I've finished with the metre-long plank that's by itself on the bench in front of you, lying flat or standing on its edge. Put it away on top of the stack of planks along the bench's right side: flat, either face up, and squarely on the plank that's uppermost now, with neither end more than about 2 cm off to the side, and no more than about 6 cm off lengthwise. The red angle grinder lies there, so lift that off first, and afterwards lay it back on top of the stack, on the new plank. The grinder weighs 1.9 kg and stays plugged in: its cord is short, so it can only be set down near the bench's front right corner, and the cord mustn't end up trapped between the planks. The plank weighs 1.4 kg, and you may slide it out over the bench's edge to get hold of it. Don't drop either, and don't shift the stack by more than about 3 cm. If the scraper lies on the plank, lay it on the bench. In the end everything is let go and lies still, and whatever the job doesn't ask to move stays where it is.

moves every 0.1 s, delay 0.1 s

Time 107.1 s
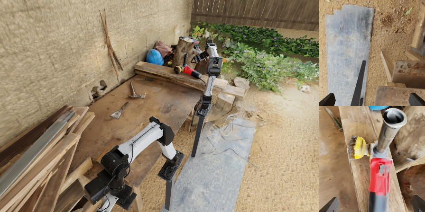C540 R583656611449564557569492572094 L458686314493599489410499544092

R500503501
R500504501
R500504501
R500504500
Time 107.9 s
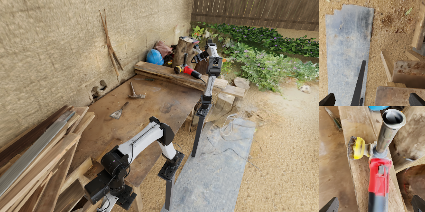C540 R583656611449564557569491572094 L458686314493599489410499544092

R500503500
R500503500
R501502500
hold
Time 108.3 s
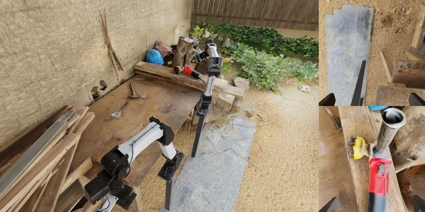C540 R583656611449564557569492572094 L458686314493599489410499544092

hold
hold
hold
hold
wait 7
done
